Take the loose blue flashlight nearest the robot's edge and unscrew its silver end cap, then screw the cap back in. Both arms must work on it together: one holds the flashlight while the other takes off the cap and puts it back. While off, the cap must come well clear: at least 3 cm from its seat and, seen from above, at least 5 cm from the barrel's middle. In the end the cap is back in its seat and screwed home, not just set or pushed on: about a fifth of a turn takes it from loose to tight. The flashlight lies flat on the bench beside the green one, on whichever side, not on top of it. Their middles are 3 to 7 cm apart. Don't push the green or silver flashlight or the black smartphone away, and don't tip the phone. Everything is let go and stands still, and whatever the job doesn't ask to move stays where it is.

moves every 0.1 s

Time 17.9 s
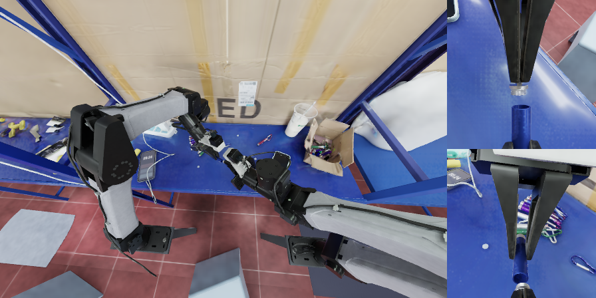C559 R498608302431534563564488576003 L490613309551571452433498426012

R494502504
R496501503
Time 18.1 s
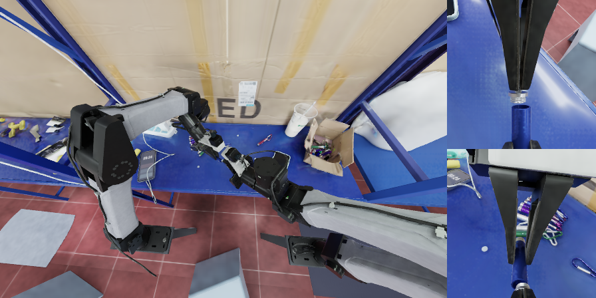C559 R497608303430534563564488576003 L490613309551572452433498426012

R498502501
R499503500
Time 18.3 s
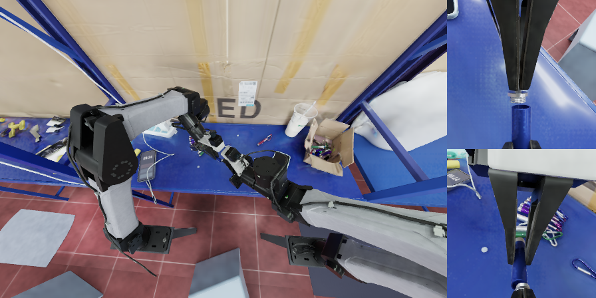C559 R496608303430535563564488576003 L489613309551572452433498426012

R499502500 L502499500
R499502500 L502499500
L502499500
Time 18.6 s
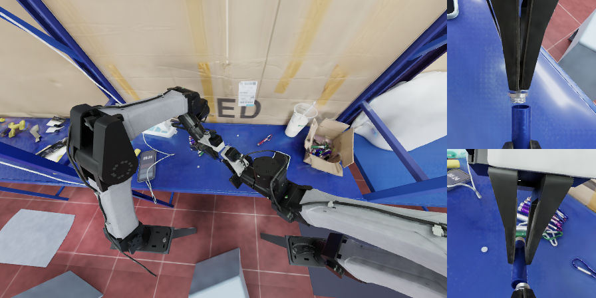C559 R496608304431535563563488576003 L489613309551572452433498426012

L502499500
L502499500
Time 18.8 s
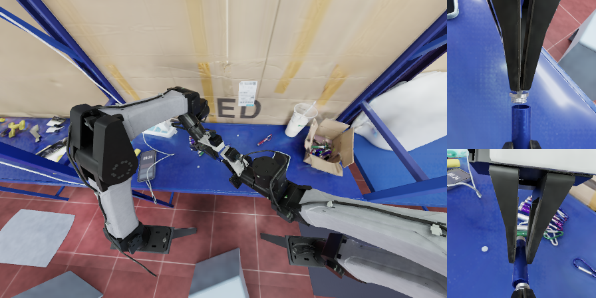C559 R496608303430535563563488577003 L489613309551572452433498426012

L502499500
L502499500
L502499500
L502499500
L502499500
L502499500
R501501500 L502499500
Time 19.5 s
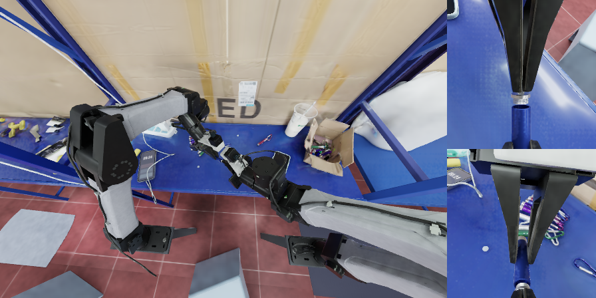C559 R496608303430535563563488577003 L489613309551571452433498425012

R501502500
R501503500
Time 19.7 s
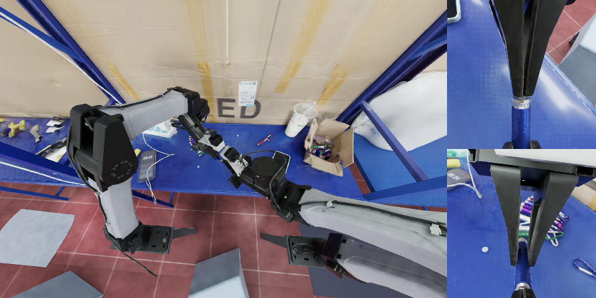C559 R496608303431535563563488576003 L490612309552571452433498425012

R501503499
R501503500
R501503500
R500503500
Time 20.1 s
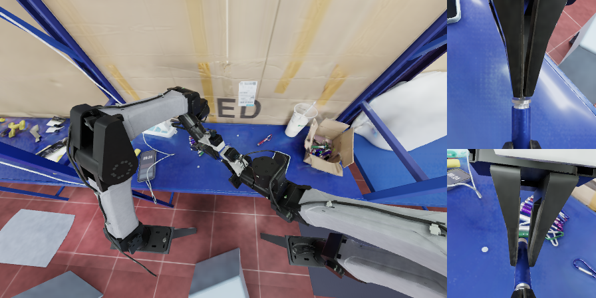C559 R496608304431535563563488576003 L490612309552571452433498425012

R499502501
R500502501
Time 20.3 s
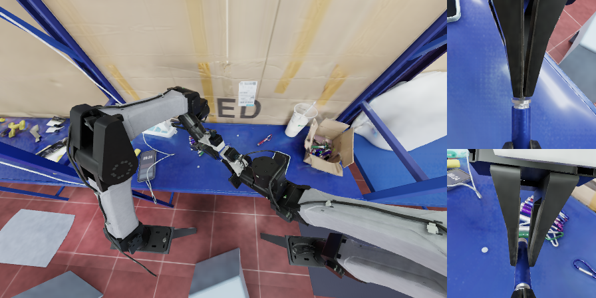C559 R496608304430535563563488576003 L490612309552571452433499425012

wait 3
R500502501
hold
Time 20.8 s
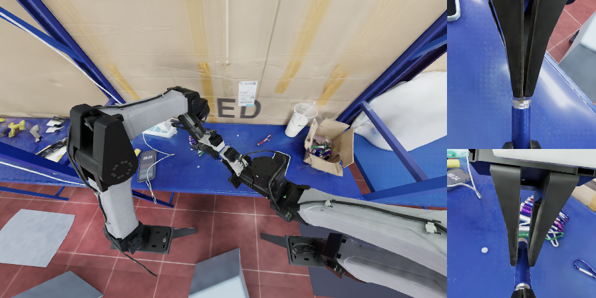C559 R496608304430535563563488576003 L490613309551571453433499426012

R500502501495502502497
R500501500491504506497
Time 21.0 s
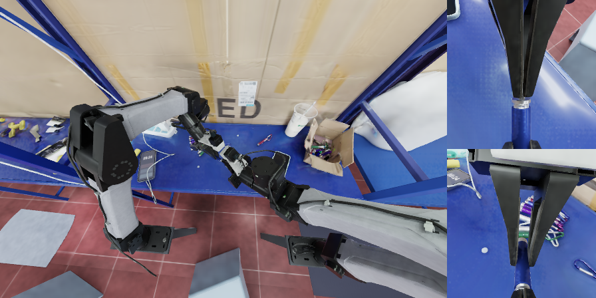C559 R496608304431535563564490576003 L490613309551572453433499426012

R500502500477511519497
R501502500464517530497
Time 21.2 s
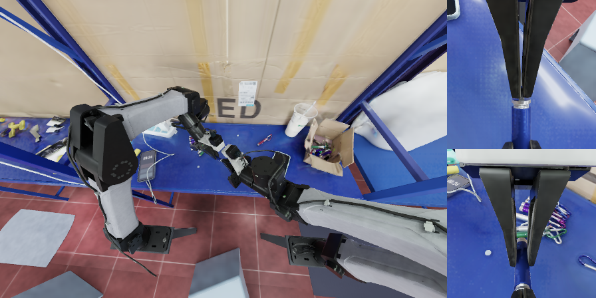C559 R496608304431535563566497575003 L490613309551572453433499426012

R501502500453522540497
R501503500447525546497
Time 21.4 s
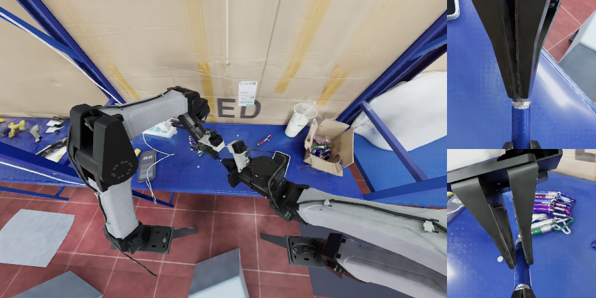C559 R496608304431535563572530562003 L489613309551572453433498426012

R501503499444526549497
R500503499442527551497
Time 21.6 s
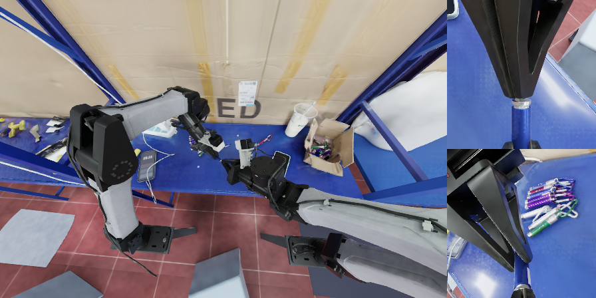C559 R496609304431535563569560541003 L489613309551572452433498426012

R500503499443527551497
R500503499444526550497
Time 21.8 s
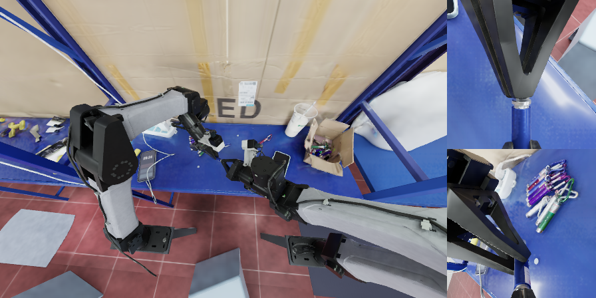C559 R496609304431536563555582513003 L489613309550572453433498426012

R501502498456520539497
R501501498467515530497 L502499500
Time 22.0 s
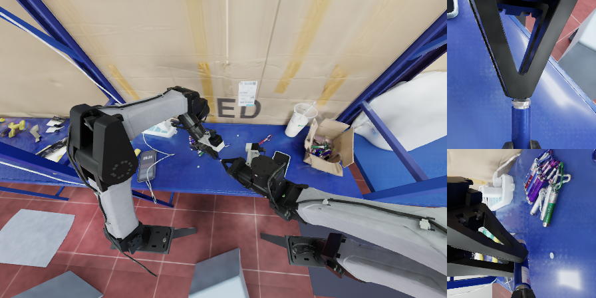C559 R496609304431536563539592490003 L489613309551572453433498426012

R500501498479509519497 L502499500
R500501498487505512497 L502500500
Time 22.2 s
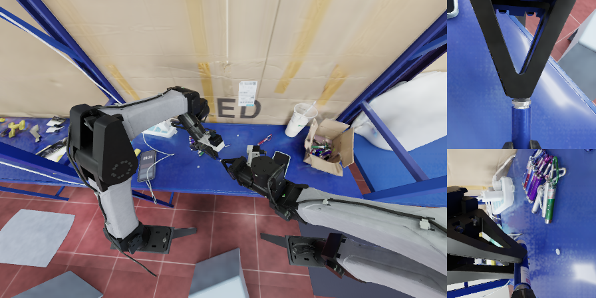C559 R496609304431536563533593483003 L489613309551572452433497425012

R500501498491503508497 L502500500
R501501498492503507497 L502500500
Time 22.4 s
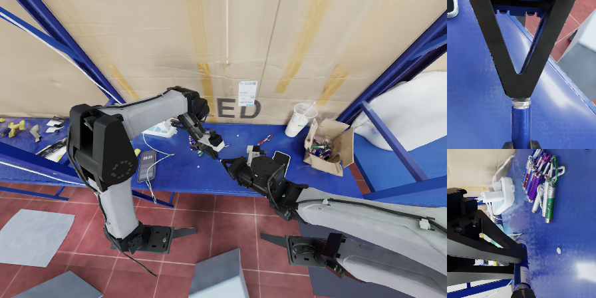C559 R496609304431536563532593482003 L489613309551572452434497425012

R501501498493502507497 L502500500
R501501498493502507497 L502500500
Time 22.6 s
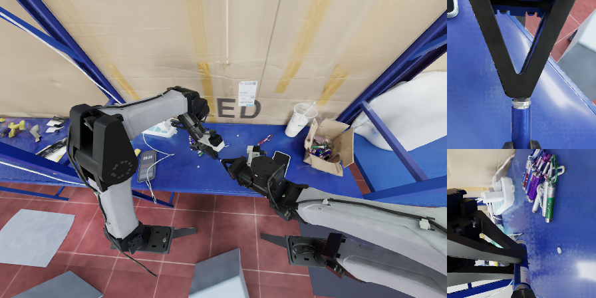C559 R496609304431536563531593480003 L489613309551572452434497425012

R501501498494502506497 L502500500
R501501499495502505497 L502500500
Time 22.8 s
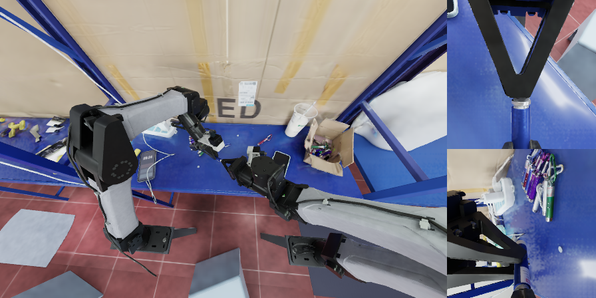C559 R496609304431536563529593478003 L489613309551572452434497425012

R501501499496501504497 L502500500
R501501499498501502497 L502500500
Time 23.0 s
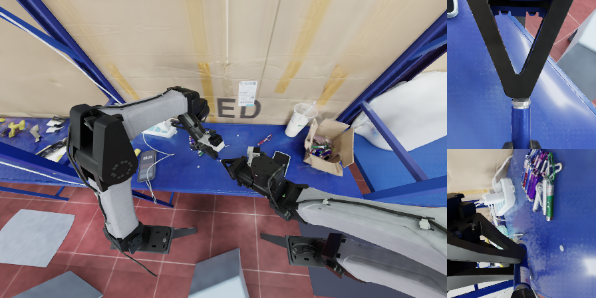C559 R496609304431536563527593476003 L489613309551572452434497425012

L502500500
hold
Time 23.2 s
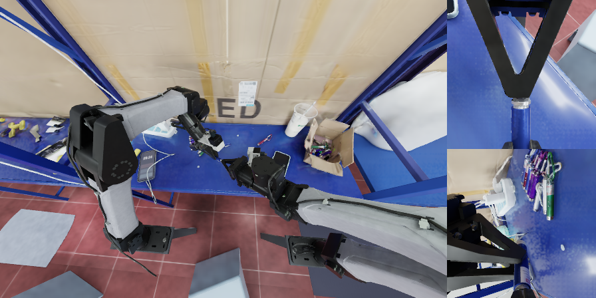C559 R496609304431536563525593475003 L489613309551572452434497425012

hold
R501501499500500499527
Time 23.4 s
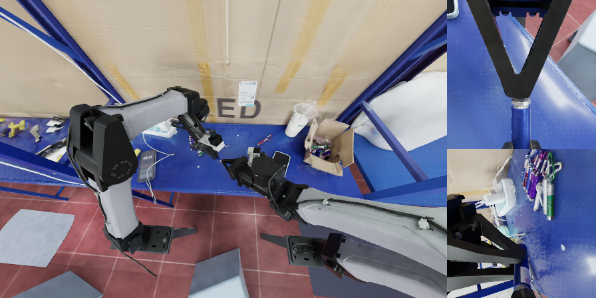C559 R496609304431535563524594474007 L489612309551571452434498425012

R500501499500500499527
R500501499502499498518
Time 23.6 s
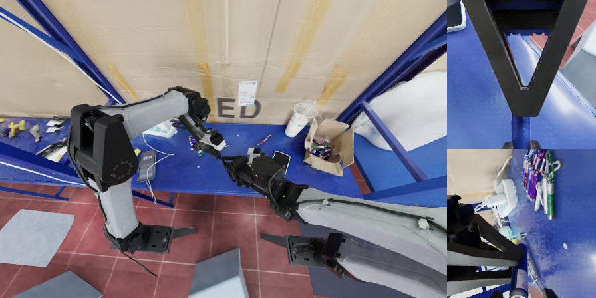C559 R496609304431535563522593472029 L492611309555568452433501425012

R500502499503498496500 L493505501500500504490
R500502499503498496500 L489506503501499506490
